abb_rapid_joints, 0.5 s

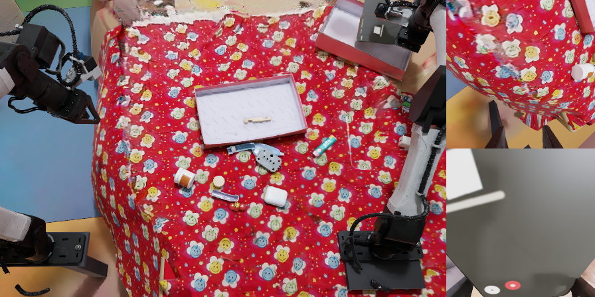R joints -12 139 137 -59 8 -77, 566 -559 133, 45 -25 -86, 76 -40 51, 86. L joints -13 87 77 -73 23 11, 266 280 178, 3 -40 -91, -44 -83 35, 34. Camera -152 -13 894, 43 -2 -90, -1 -100 1
T_ROB_R: MoveAbsJ [-12.4,138.8,137.4,-58.8,8.2,-76.8], vmax, fine, tool0;
T_ROB_R: g_MoveTo 86.5;
T_ROB_L: MoveAbsJ [-13.2,87.0,77.4,-72.6,22.6,11.1], vmax, fine, tool0;
T_ROB_L: g_MoveTo 34.4;

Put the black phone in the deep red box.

T_ROB_R: MoveAbsJ [-13.1,149.9,145.2,-61.1,4.5,-81.0], vmax, fine, tool0;
T_ROB_R: g_MoveTo 50.6;
T_ROB_L: g_MoveTo 35.4;
